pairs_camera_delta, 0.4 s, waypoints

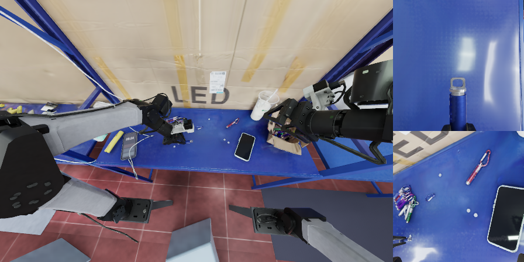R 259 -31 353, -30 -12 95, 85 43 32, 91. L -64 49 524, 61 51 61, -1 77 -64, 12. Camera 550, -3 -52 -85

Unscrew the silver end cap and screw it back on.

R: position x=+103 y=-5 z=-45 rotation rx=-7.5 ry=+18.0 rz=-24.4 grip=+1 | L: position x=+2 y=-48 z=+29 rotation rx=+3.2 ry=-27.9 rz=-33.9 grip=-12
